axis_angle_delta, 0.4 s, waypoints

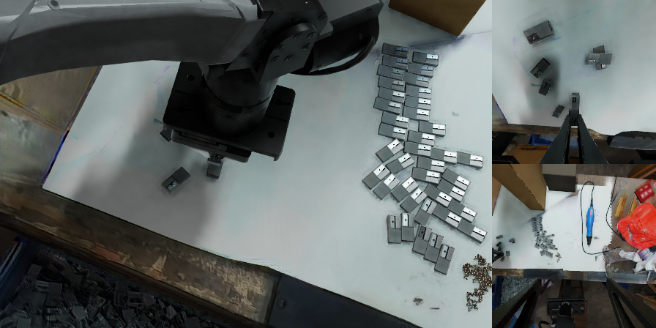R 274 -354 312, 46 -1 -89, -1 -100 1, 93. L 296 13 46, -1 0 -100, 7 -100 0, 11. Camera 1 -1 699, 41 -2 -91, 29 -95 15

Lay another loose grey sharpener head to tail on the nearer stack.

right position: 0.0 0.0 0.0
left position: 0.0 -0.2 -1.3; rotation: -0.25 -0.27 -0.93 0.3; gripper: 0.0
